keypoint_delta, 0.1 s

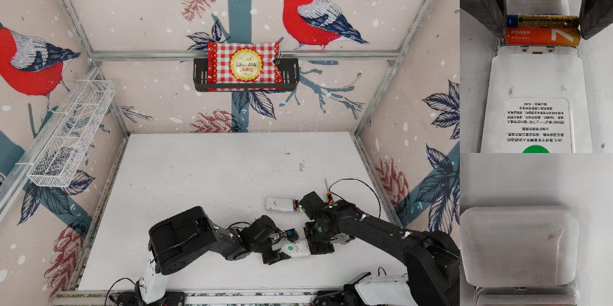R 287 855 297, 0 100 0, 9 0 -100, 44. L 195 868 292, 79 60 7, 9 0 -100, 54. Camera 885, 0 77 64, 100 0 0

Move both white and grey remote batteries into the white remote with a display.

R500498501499500498497500506 L500500500499500512501500488
